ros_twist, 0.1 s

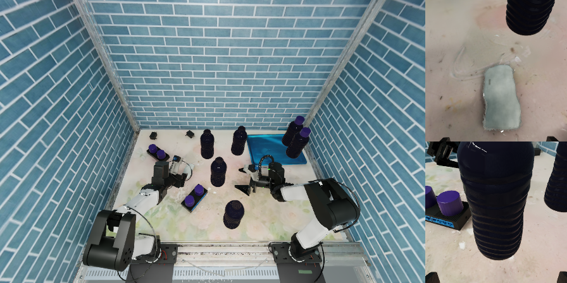R 308 -80 98, 30 92 -27, 95 -31 -1, 93. L 344 223 89, 72 -31 -63, -39 -92 1, 72. Camera -115 70 882, 65 -2 -76, -1 -100 2

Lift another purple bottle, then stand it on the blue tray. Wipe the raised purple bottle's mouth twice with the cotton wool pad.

right_twist: {linear: {x: 0.039, y: 0.069, z: -0.004}, angular: {x: 0.19, y: -0.10, z: 0.14}}
right_gripper: {position: 0.094}
left_twist: {linear: {x: 0.079, y: -0.038, z: -0.041}, angular: {x: 0.00, y: -0.05, z: 0.07}}
left_gripper: {position: 0.072}
